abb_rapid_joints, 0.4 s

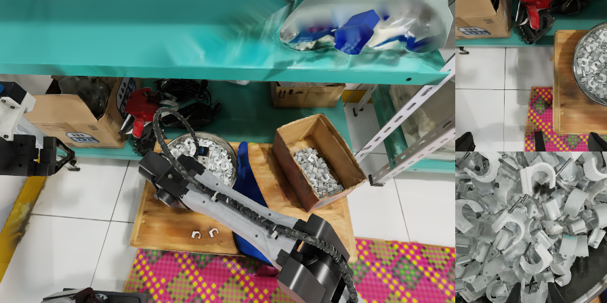R joints 58 135 121 -70 14 64, 288 80 66, 26 -4 -96, -11 -99 1, 23. L joints 12 78 97 -83 6 10, 280 349 294, 46 -1 -89, -1 -100 1, 93. Camera 97 -21 686, 46 5 -89, 6 -100 -3
T_ROB_R: MoveAbsJ [58.5,134.6,121.0,-70.1,14.2,63.9], vmax, fine, tool0;
T_ROB_R: g_MoveTo 22.7;
T_ROB_L: MoveAbsJ [11.9,77.7,97.2,-82.8,6.2,10.4], vmax, fine, tool0;
T_ROB_L: g_MoveTo 93.1;

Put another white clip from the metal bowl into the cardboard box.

T_ROB_R: MoveAbsJ [54.2,119.9,110.1,-66.5,15.1,52.7], vmax, fine, tool0;
T_ROB_R: g_MoveTo 11.6;
T_ROB_L: g_MoveTo 93.2;
